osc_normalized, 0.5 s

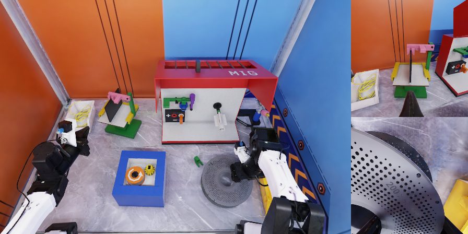R 223 -330 98, 12 6 -99, 18 -98 -4, 74. L 338 268 257, 96 -26 -8, -26 -97 -1, 0. Camera -127 -58 873, 65 -1 -76, -1 -100 0

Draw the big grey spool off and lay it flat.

[0.018, -0.002, -0.076, -0.005, -0.020, 0.001, -0.27, 0.000, 0.000, 0.000, 0.000, 0.000, 0.000, 1.00]
